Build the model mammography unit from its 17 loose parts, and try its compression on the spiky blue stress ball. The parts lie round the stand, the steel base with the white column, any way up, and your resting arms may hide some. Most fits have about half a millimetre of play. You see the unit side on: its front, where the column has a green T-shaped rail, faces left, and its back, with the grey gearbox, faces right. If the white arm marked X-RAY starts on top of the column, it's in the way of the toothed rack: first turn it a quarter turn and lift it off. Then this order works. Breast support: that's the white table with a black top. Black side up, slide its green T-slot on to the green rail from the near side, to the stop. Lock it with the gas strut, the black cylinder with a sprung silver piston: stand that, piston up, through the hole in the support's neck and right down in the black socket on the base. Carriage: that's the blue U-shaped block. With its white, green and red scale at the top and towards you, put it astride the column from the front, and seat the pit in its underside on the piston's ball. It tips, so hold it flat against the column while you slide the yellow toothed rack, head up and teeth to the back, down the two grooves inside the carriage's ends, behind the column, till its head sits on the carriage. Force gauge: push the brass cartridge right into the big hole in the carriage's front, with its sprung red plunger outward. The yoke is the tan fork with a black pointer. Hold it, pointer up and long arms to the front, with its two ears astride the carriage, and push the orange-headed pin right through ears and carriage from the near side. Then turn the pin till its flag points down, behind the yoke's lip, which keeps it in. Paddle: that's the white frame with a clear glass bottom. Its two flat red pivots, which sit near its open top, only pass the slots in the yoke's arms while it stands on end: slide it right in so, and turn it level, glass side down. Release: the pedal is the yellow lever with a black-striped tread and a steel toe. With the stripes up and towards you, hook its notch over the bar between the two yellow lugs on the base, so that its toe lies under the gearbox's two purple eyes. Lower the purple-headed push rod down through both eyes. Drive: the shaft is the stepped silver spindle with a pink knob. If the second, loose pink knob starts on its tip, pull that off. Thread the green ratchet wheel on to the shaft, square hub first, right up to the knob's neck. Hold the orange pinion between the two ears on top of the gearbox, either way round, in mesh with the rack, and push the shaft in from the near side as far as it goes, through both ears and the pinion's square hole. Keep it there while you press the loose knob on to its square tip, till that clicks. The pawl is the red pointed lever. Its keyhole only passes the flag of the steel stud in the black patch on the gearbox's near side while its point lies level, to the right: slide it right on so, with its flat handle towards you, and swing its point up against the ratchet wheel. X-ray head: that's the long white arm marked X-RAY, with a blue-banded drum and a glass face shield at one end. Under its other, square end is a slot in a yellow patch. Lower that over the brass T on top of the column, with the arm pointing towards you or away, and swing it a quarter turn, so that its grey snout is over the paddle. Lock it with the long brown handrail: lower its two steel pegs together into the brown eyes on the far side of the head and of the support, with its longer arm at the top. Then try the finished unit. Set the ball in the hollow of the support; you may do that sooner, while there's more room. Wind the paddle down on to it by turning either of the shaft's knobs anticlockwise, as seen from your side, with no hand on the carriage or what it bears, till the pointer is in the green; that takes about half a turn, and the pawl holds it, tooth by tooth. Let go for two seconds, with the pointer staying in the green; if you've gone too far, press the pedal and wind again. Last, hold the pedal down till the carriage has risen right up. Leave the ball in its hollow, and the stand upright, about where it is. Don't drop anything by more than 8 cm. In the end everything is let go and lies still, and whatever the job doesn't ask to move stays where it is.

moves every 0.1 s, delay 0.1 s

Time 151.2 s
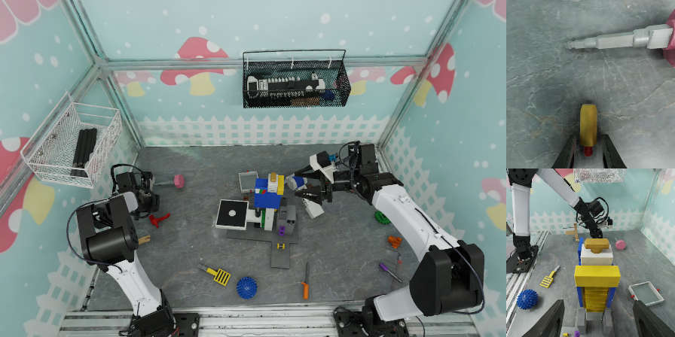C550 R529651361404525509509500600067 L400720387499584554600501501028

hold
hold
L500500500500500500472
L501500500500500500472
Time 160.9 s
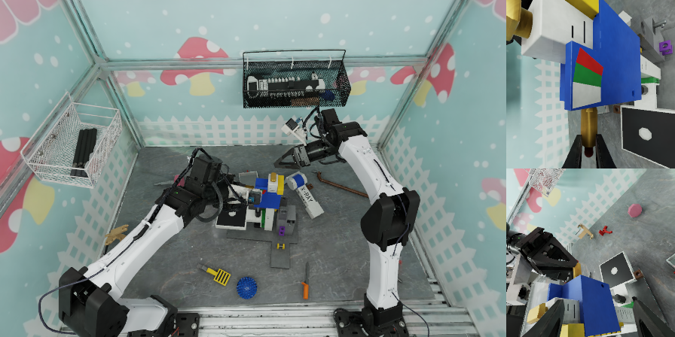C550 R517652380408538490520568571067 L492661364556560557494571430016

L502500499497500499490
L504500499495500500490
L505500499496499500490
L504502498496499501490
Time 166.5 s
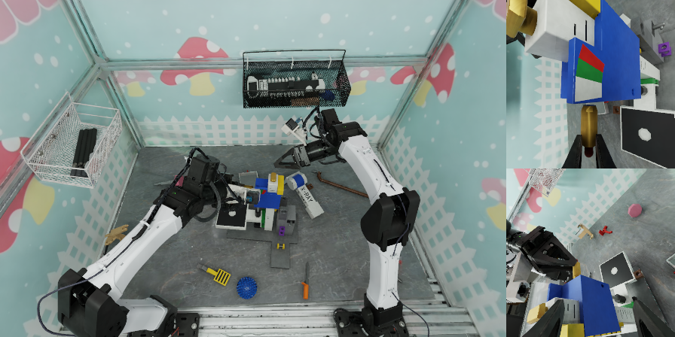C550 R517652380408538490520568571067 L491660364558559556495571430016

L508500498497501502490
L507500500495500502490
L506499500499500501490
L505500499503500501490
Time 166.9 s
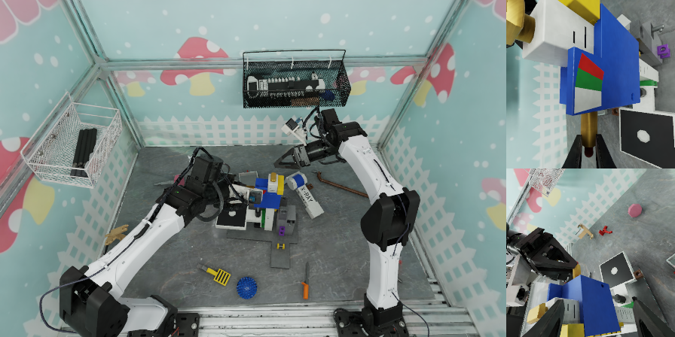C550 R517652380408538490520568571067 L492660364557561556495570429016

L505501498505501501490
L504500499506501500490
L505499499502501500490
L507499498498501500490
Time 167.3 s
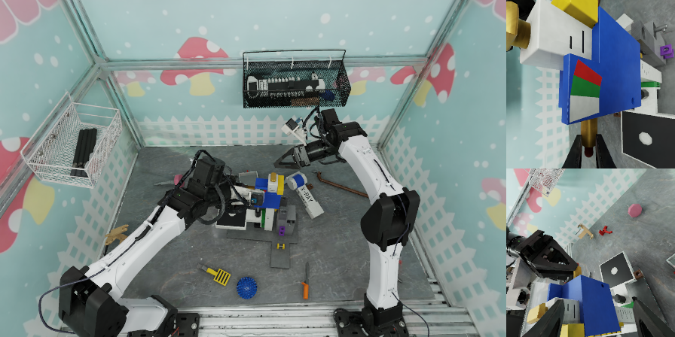C550 R517652380408538490520568571067 L493661364557559558495572431016

L507499499
L506499499
L505499499
L504500499
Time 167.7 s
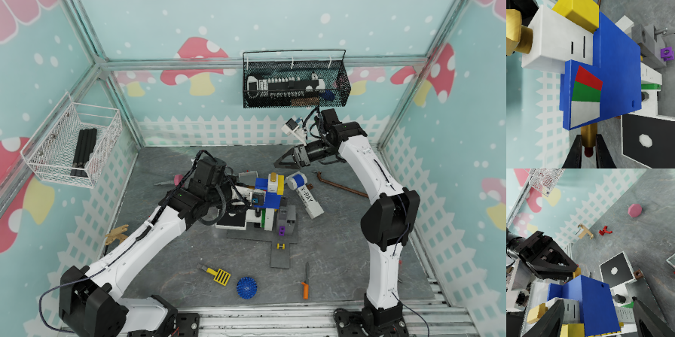C550 R517652380408538490520568571067 L494661363557559558496572431016

L504499499
L504499499
L503500499
hold
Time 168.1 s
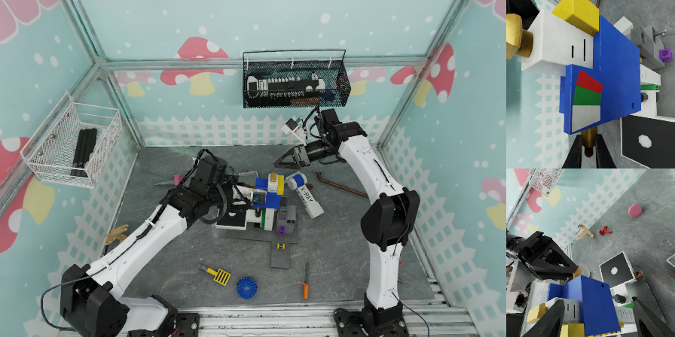C550 R517652380408538490520568571067 L495661363557560557495571430016

hold
hold
L504500500
L507500500
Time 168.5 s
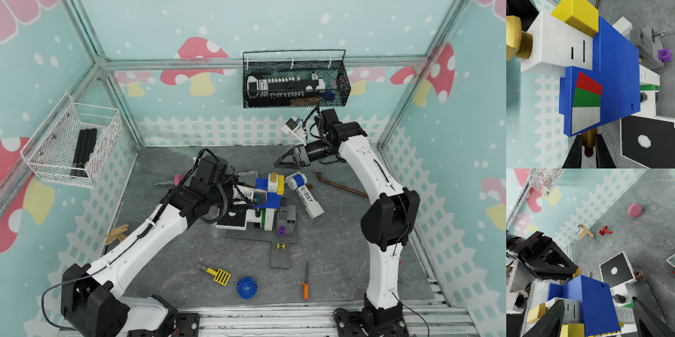C550 R517652380408538490520568571067 L495661363557560556495571430016

L509500500
L506500500
L505500500
L505500501
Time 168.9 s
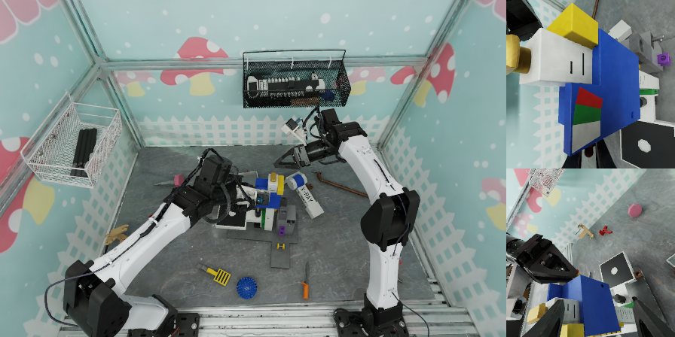C550 R517652380408538490520568571067 L497661363557560556494571430016

L506500501
L506499501
L504499501
L504500501
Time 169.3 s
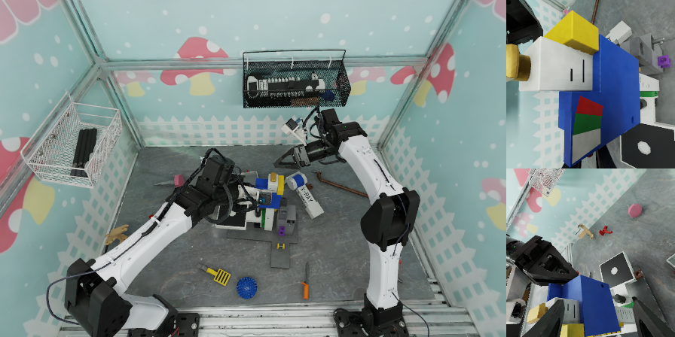C550 R517652380408538490520568571067 L498661363557561556494571429016

L504500501
L503500501
L503500501
L504500501
L504500501
L503500501
L503500501
L503500501
L503500501
L503500501
L503500501
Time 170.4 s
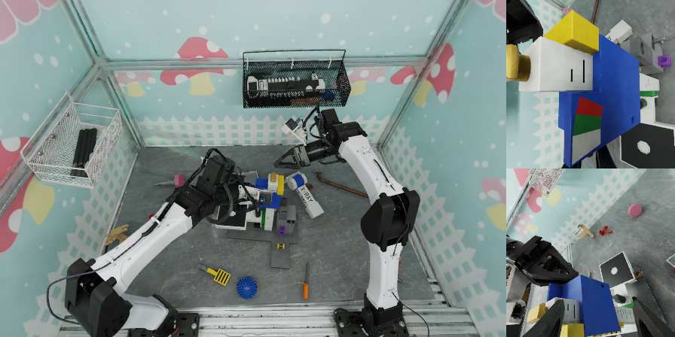C550 R517652380408538490520568571067 L498661363556561556494571429016

L502500500
L501500500500500500490
L501500500500500500514
L501500500500500500508
L500500500500500500506
L499500497
L499499497
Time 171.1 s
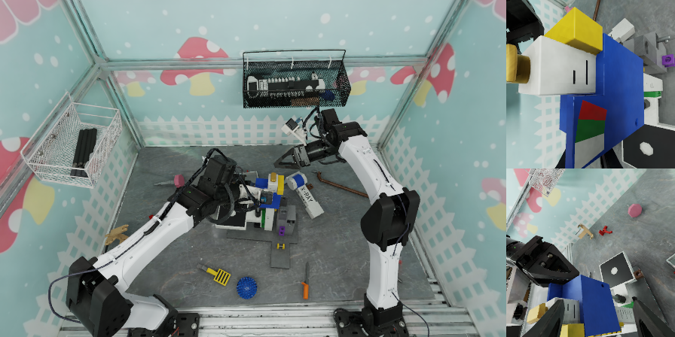C550 R517652380408538490520568571067 L499661364555560557495571430023

L499499497
L499499497
L499499497
L499499497
L499499497
L499499497
L499499497
L499499497
L499499497
L499499498
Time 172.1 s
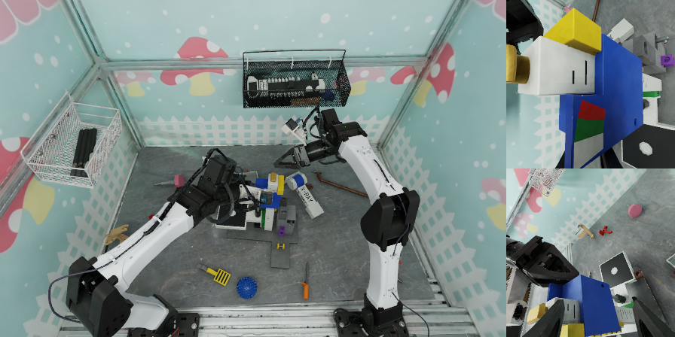C550 R517652380408538490520568571067 L499661364555561557494571430023

L499499498
hold
hold
hold
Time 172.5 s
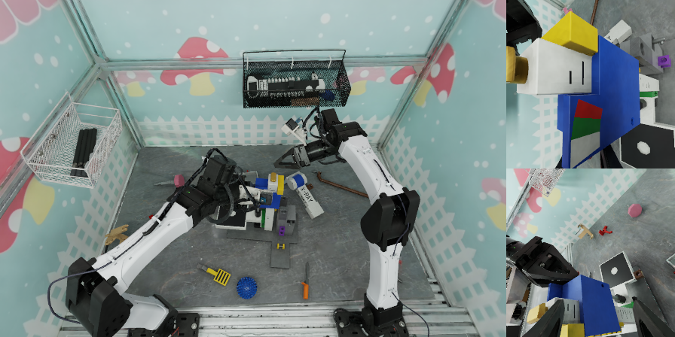C550 R517652380408538490520568571067 L499661363556561556494570429023

hold
hold
R507489493500504496469 L492493496
R513478485499509492469 L485487490
R517470481499512490484 L481484487
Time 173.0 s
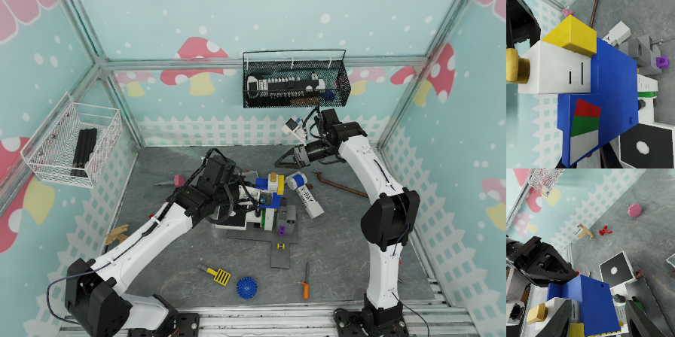C550 R517652380408539490522568570045 L499660362557561555494570429023

R519462473500515487500 L469489488498496506500
R520462469500517486500 L457499491495492511500
R516475474497515487500 L459507495494492513500
R514485474495515485500 L455518494492491516518
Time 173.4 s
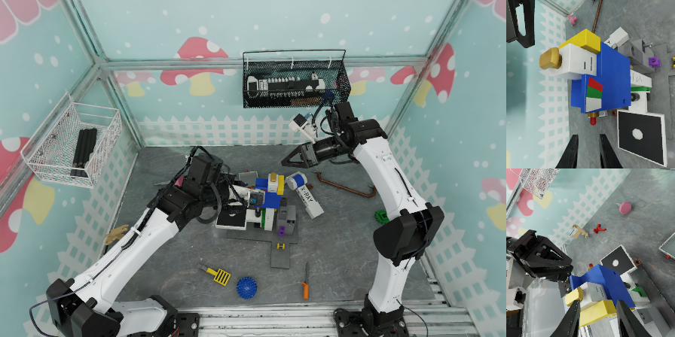C550 R522641372412548501536564568036 L492652357558560555495570429023

R512493475494515484500 L452524495490490519518
R512495477495514484500 L453524497490489520510
R512493473497514484500 L449524497490489521500
R513494470499515483500 L446525497490488522500
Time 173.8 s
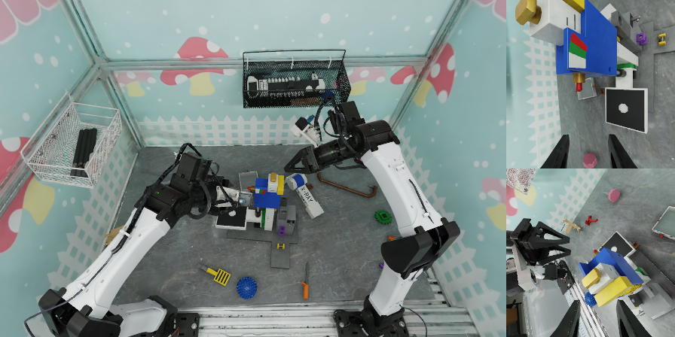C550 R523639363421561507552561560036 L482655355548570553493564423041

R512495473499514484500 L448526498490489522500
R512501472500515483500 L446526496489489523500
R512508474499516482500 L445526496488489523500
R511511477499515483500 L448525497489489522500
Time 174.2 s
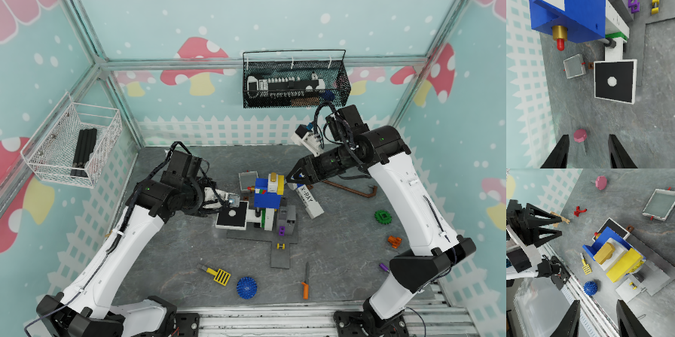C550 R524638353432572512565553555036 L470658354534579551492556418041

R512514476501516483500 L446527496488490523500
R514517475502517483500 L444526495487490524500
R513516477503516484500 L447524495488490523500
R514514479505517486500 L449522494488491522500
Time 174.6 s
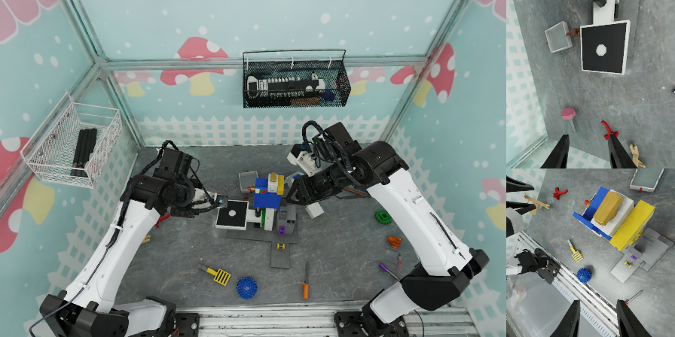C550 R525644341447584515578541548036 L457663353517587546492548412041

R515516480505518487500 L449521492487491522500
R516521476505519488500 L447521492487491522500
R513510489506516493500 L458517493489493519500
R514510491507517494500 L458517492489494519500
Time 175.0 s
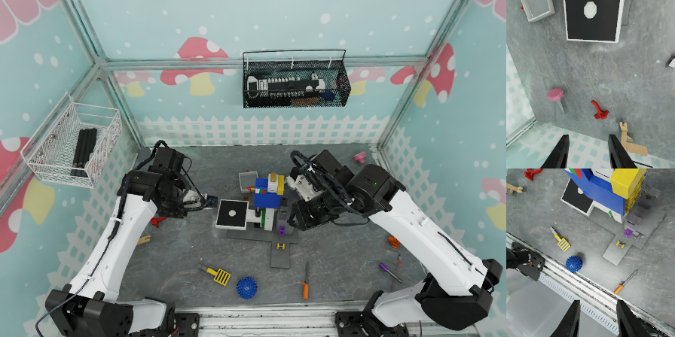C550 R527652329462591518587528541036 L446666352503592539494539408041

R514512490508518494500 L455517491488493520500
R515520481507518493500 L449518491487492521500
R513512490507516496500 L458516491488494518500
R514512494508518497500 L458516490487494519500
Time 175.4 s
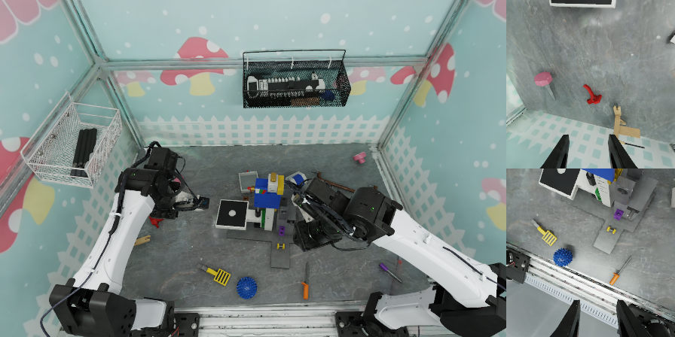C550 R530659320473594522592519534036 L437669352491594533496533406041

R514516493509519497500 L455517489486493519500
R515523485509518495500 L449518488485492521500
R512514493509516498500 L457516488487494518500
R511515498510518499500 L458516487486494519500
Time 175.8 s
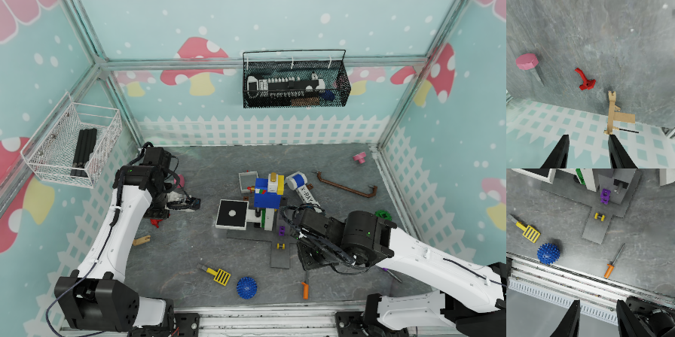C550 R534667313483595526596511525036 L428672351480594527500527404041

R510520498510519499500 L456517485484494519500
R510528491510518498500 L450521484482492521500
R507518497509516500500 L458519484484494518500
R504518500510516502500 L458517483484495518500
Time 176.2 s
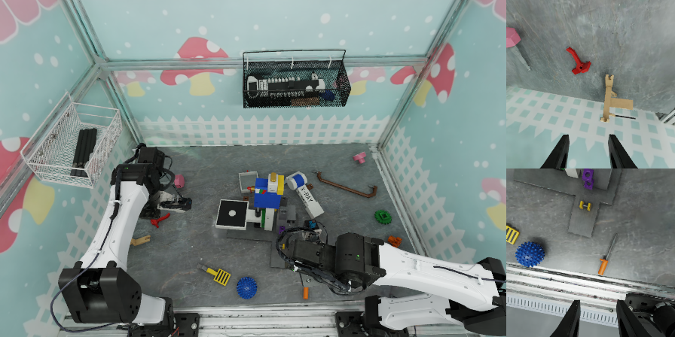C550 R537677307492595531599503516036 L419674351469593519504521402041

R501522500510517503500 L456516484484494519500
R500531495509516501500 L450518485483493520500
R499522499508514502500 L458516486484494518500
R497523501508514502500 L461519486485496516500
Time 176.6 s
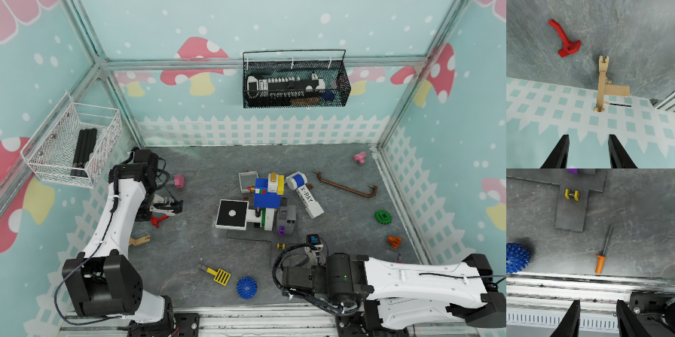C550 R539686303498594535600500506036 L409677349459591510509515401041

R497527500508514502500 L462522486487497515500
R499533497507514500500 L460526484486497514500
R498526500507512501500 L465523486487498512500
R497520502507511503500 L474514489489500511500
